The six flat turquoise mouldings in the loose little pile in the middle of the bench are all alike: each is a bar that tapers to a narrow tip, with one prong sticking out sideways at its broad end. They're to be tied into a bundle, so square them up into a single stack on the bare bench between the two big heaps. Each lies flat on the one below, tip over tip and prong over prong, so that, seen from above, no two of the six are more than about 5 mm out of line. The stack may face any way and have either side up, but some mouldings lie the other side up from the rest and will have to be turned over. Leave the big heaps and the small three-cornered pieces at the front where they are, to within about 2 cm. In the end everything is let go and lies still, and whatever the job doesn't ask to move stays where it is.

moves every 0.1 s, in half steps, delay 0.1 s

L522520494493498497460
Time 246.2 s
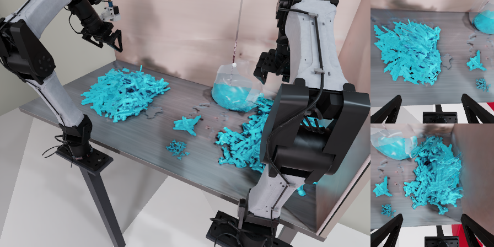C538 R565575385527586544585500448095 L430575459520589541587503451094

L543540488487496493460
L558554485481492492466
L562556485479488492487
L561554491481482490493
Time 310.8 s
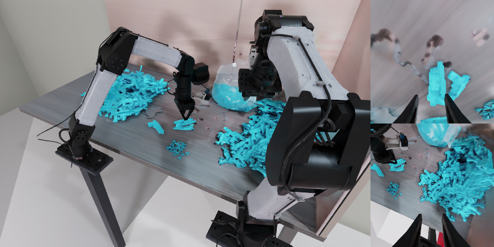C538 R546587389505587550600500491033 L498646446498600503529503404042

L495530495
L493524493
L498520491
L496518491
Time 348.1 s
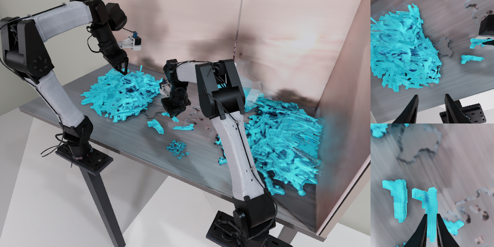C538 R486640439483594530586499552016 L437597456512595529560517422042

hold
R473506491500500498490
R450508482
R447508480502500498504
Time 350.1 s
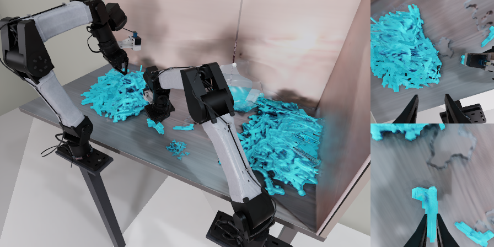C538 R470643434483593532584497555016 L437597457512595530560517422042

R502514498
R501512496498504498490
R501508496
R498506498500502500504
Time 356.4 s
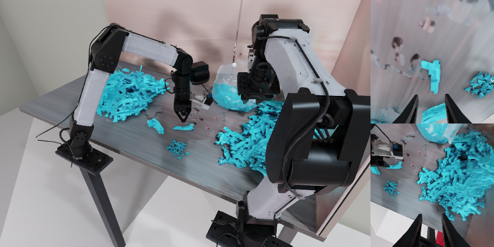C538 R546590389506588547600498491033 L498640436500600502495502400042

R498478500507500503500 L498516489497504506500
R498482500507500503500 L496510489497502506500
R498488498 L494508489
R500496500 L494508489497502506500
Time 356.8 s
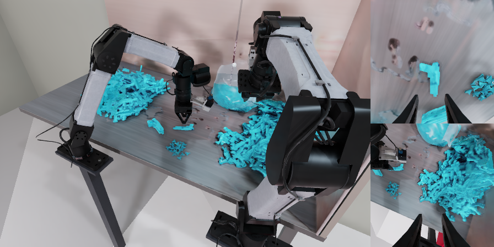C538 R546587389505587550600499491033 L498641435500600502495502400042

L492508488497502506500
L492508490497502506500
L491506492
L491504494
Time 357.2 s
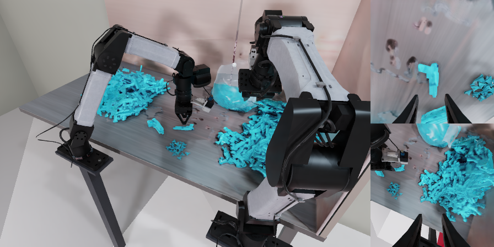C538 R546587389504586550600500491033 L498642435499600502494502400042

L493502495
L494502497
L496502497
hold
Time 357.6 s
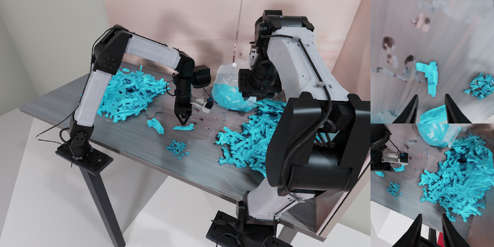C538 R546587389504586550600500491033 L498642434497600501494501400042

hold
L498516498
L498528498502502500500
L501536496
L502530498
L507524503
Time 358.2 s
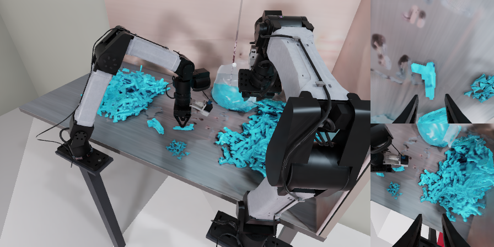C538 R546587389504587550600500491033 L497646433496600500493500400042

L507518505
L505522505
L503524505
L504526503
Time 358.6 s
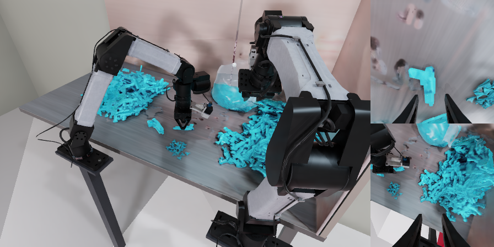C538 R546587389504587550600500491033 L497648433497600501493500400042

L504522503
L504516503
L503510505
L503506505
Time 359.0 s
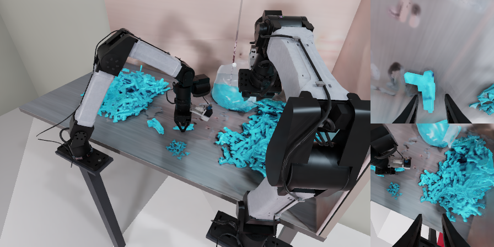C538 R546587389504586550600500491033 L497651433496600501493500400042

L501506504
L501506504
L501506504
L499506504
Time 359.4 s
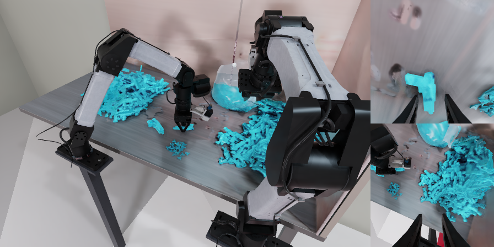C538 R546587389504586550600500491033 L497651433497600501493501400042

L499504504
hold
hold
hold
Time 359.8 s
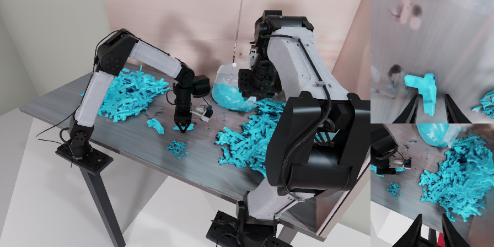C538 R546587389504586550600500491033 L497651433497600501493501400042

hold
hold
L500500500502500500466
L500500500502500500467
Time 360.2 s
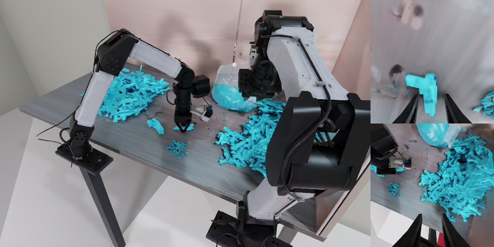C538 R546587389504586550600500491033 L497651433497600502493502400035

L500500500502500500482
L500500498500500500494
L500500498500500500494
L500500498500500500494
L500490498
L500480498
L498456498
L496432497500498500490
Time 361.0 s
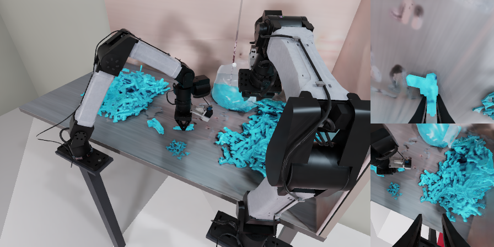C538 R546587389504586550600500491033 L497651433497600503493502400016

L492426498500494498490
L490426498501492496504
L471422494501484494500
L457420490501476494500
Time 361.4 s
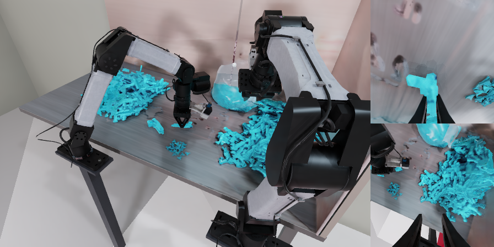C538 R546587389504586550600500491033 L496646433495600502494501400016

L463434491503432494500
L476454495503392496500
L490472500501358496490
L491482502500342498490
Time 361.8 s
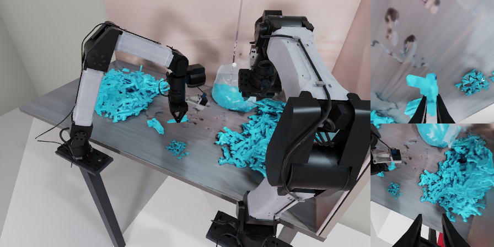C538 R546587389504586550600500491033 L492639431496600502532503405016

L491482502500332498504
L493482503501328496500
L493482503501326496500
L494482501503324496490
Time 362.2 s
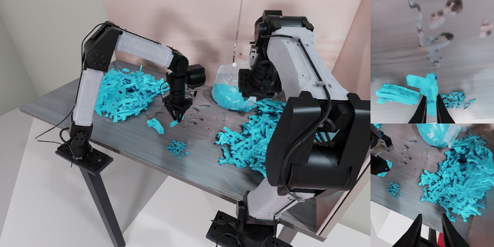C538 R546587389504586550600500491033 L491639431495600500585504447016

L472476497503360496490
L447470490501394496504
L428468484501424494500
L427464488503438493500
